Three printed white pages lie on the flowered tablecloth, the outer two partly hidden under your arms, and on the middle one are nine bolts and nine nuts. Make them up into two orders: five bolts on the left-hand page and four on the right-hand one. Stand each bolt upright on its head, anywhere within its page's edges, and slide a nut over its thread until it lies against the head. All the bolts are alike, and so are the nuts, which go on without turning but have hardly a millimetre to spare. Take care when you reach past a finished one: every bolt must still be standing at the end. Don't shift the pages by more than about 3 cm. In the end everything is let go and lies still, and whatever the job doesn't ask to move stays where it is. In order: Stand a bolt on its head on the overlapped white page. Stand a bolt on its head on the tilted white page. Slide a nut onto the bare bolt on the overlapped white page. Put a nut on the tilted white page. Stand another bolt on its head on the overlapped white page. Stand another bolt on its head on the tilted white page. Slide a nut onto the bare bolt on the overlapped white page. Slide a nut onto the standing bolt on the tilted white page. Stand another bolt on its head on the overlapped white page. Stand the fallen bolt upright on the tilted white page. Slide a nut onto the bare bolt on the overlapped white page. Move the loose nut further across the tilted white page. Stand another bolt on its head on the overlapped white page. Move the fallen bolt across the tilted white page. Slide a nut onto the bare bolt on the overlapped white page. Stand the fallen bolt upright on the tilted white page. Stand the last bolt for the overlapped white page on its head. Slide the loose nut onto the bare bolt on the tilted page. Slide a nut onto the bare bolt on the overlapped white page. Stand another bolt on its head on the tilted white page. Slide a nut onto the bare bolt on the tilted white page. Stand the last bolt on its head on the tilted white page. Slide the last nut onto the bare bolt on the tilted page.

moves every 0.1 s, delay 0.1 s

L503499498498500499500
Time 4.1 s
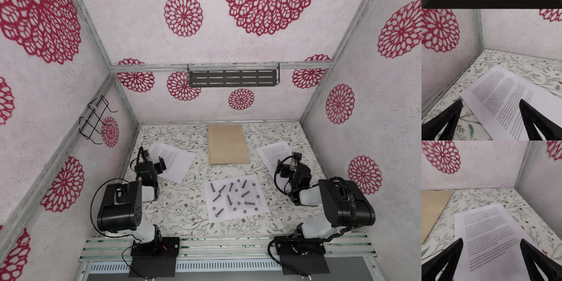C550 R602697375508532594600501491094 L416692380468537587594500535095

L507497495496501499500
L521500485489504493500
L534502477483507487500
L547500473481510482500
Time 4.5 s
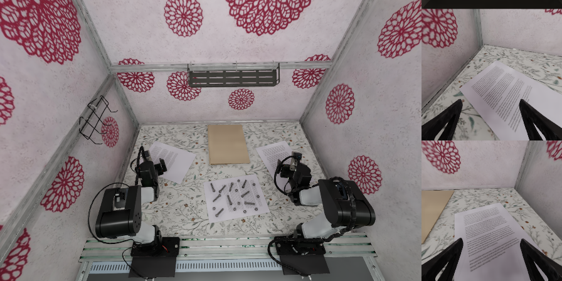C550 R602697375508532594600501491094 L419692378471544585594500533095

L551502472478510480500
L558504467475510479460
L562505463472510478460
L569504458469509478460
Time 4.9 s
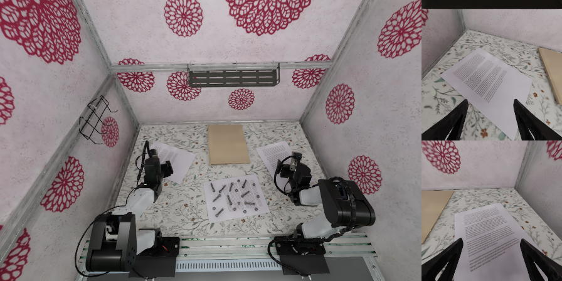C550 R602697375508532594600501491094 L436690371491561579597487522066

L573503455466507478474
L577503453462506480483
L577503452460504483500
L576509450457502488500
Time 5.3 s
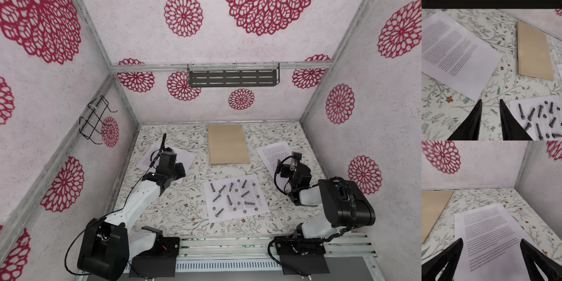C550 R602697375508532594600501491094 L463689362516580559595471514030

L576512448456501492500
L574514449456499497500
L572515450456498501500
L569523453457497506500
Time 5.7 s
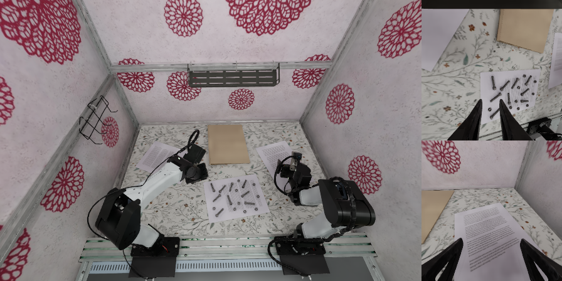C550 R602697375508532594600501491094 L493693351527594522593469519029

L565530454459497511500
L551538461465497513500
L538541468471497514500
L516531477480497512500
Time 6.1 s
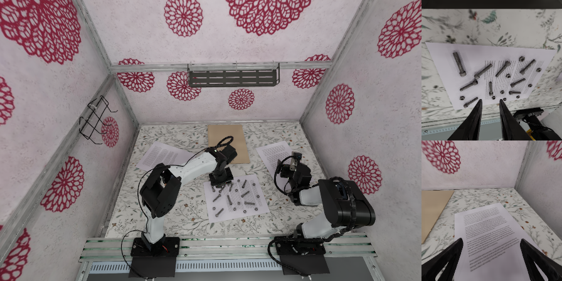C550 R602697375508532594600501491094 L517705342521597489595482525029

L504521485487498509500
L495508487492498506500
L494501489494499505500
L494499489495499505500
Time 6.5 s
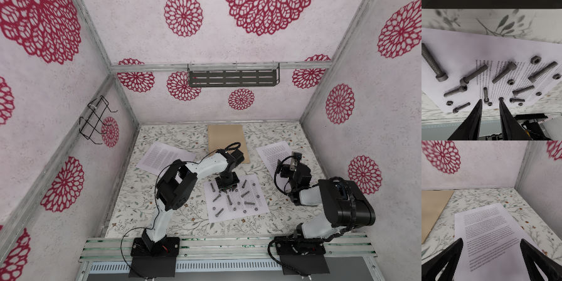C550 R602697375508532594600501491094 L522713339517596479596489528029

L494499489495499505500
L493500489495499505500
L493500489495500505500
L493501490495500505500
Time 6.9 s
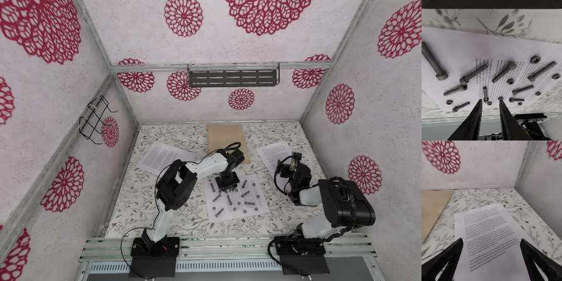C550 R602697375508532594600501491094 L521712339516596479595490528029

L494501492496500504500
L495501494497500503500
L497500497
hold
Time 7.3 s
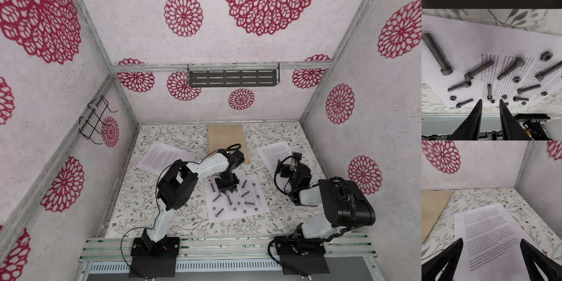C550 R602697375508532594600501491094 L520713337513596475596494528029

hold
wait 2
L502503499
L503505498
L504508496
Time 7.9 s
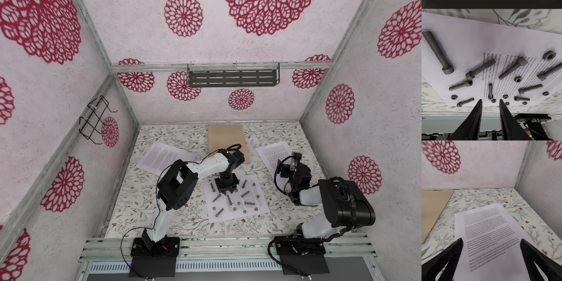C550 R602697375508532594600501491094 L520713336512596475596495528029

L504511495501500501500
L503514496500500502500
L500517496499500503500
L498519499498499503500
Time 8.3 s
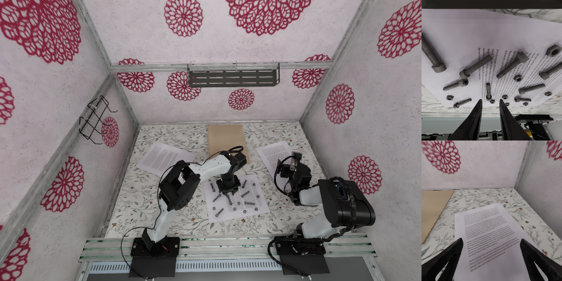C550 R602697375508532594600501491094 L521715334511596474596496528029

L498518501499499503500
L499516502
L499513502500500502500
L500508503
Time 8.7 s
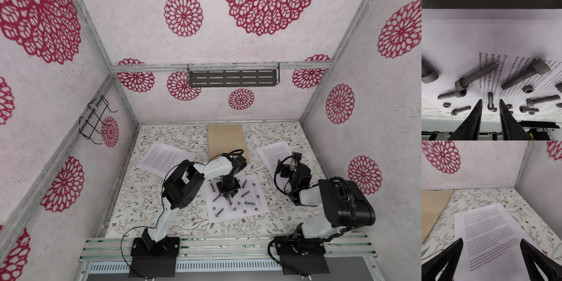C550 R602697375508532594600501491094 L521720333508595471596500528029

L500505503
L501503503
L500503503
L500503503
L500503503
L500503502
L501502502
L501502502
L501502502
L501502502
L501502502
L500502501
L500502501
L500502501
L500502501
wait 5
L499502500500500500471
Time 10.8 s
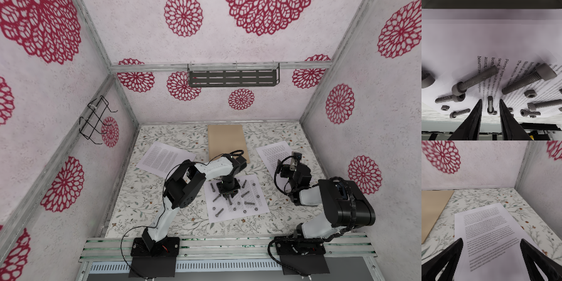C550 R602697375508532594600501491094 L521721333507595471596501528029

L499501500500500500471
L498502500500500500490
L498502499499500501495
L498502499499500501495
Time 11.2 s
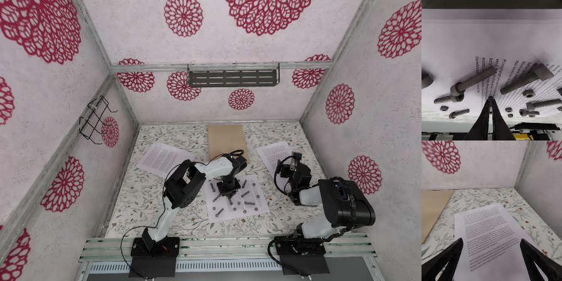C550 R602697375508532594600501491094 L521721334508595471596500528006

L498502499499500501495
L498502499
L498502499
L498502499
L498502499
L498502499
L498502499
L498502499
L498502499
R498499498498500500500 L496495498
R496499496495500501500 L493489497498500502495
R490501490488499505500 L481473506505498504495
R485502485483499510500 L470458515512495506495
R479499485480499513500 L444448530525490512495
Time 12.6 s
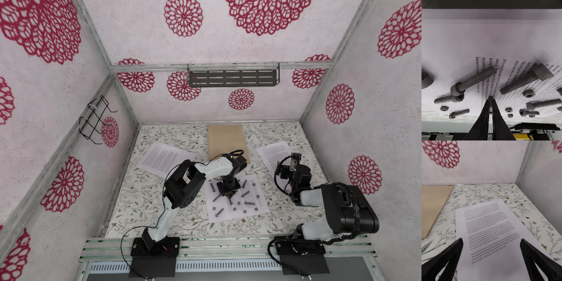C550 R601697372507539592600502491094 L520720334507596473596501528006

R475501484478499516500 L423440542535485515495
R469504481475499517460 L409444546539481517495
R466505477473499518460 L407453547540480518495
R462505474469501519460 L407465545538479520495
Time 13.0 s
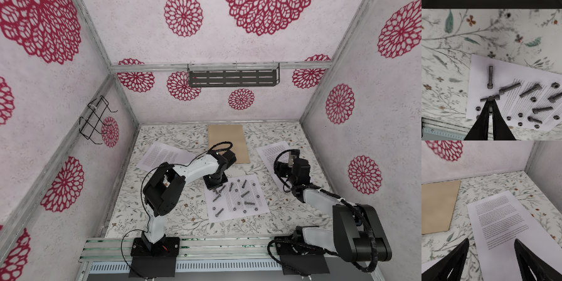C550 R593695370499554584599513492064 L498708346494600504591504541006

R460503471467502519470 L407470545537478521495
R455503468463505518480 L407470545537476522495
R453505464460507518494 L408468545537475523495
R448511461454510515500 L408467544537474525495
